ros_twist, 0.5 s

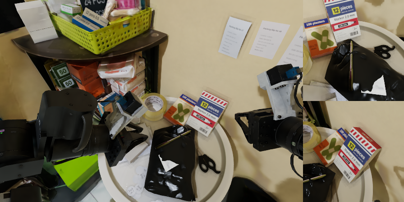R 218 -188 236, 78 23 -58, 28 -96 0, 44. L 176 61 188, 48 -70 -53, -83 -56 -2, 24. Camera -28 12 534, 68 7 -73, 9 -100 -1

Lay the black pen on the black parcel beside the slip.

right_twist: {linear: {x: 0.000, y: 0.000, z: 0.000}, angular: {x: 0.00, y: 0.00, z: 0.00}}
right_gripper: {position: 0.044}
left_twist: {linear: {x: 0.003, y: 0.077, z: 0.021}, angular: {x: 0.01, y: 0.02, z: 0.21}}
left_gripper: {position: 0.024}
